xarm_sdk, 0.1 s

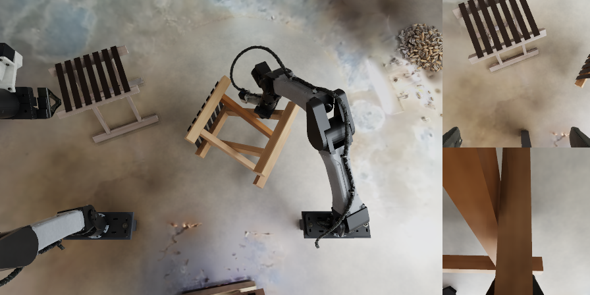R 426 -183 232, -2 0 -100, 88 -48 -2, 23. L 276 424 617, 49 1 -87, 1 -100 -1, 93. Camera 0 -2 1138, 30 -1 -95, 0 -100 1
right.set_servo_cartesian([426.0, -183.5, 231.8, -179.1, 0.8, 61.2])
right.set_gripper_position(206)
left.set_servo_cartesian([276.0, 424.0, 617.2, -179.4, -29.4, 0.1])
left.set_gripper_position(850)

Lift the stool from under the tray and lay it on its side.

right.set_servo_cartesian([426.1, -181.1, 211.2, -177.6, -1.6, 61.2])
right.set_gripper_position(0)
left.set_servo_cartesian([275.9, 423.9, 617.3, -179.4, -29.4, 0.1])
